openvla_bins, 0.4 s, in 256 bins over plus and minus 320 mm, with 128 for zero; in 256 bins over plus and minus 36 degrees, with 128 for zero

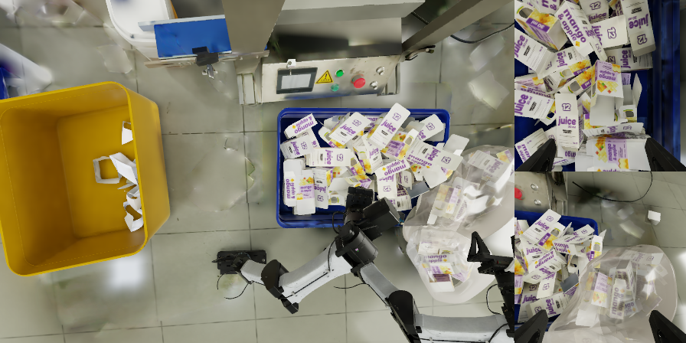R 639 180 713, 13 -81 56, 99 7 -13, 95. L 312 92 816, 38 -28 88, 0 95 30, 84. Camera 1063, 6 11 -99

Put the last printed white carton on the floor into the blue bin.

done
